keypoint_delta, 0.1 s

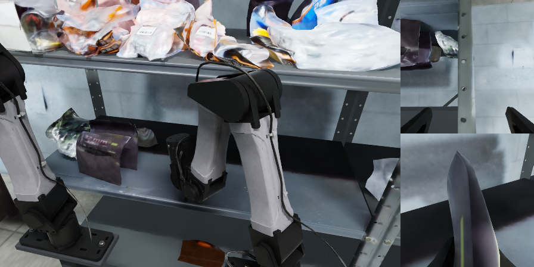R 49 434 653, 50 11 86, 85 13 -51, 36. L -547 301 575, 18 58 80, -97 -2 24, 92. Camera 531, 0 51 86, 100 0 0

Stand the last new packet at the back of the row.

R473501508528493483467484520 L500500500500500500500500500
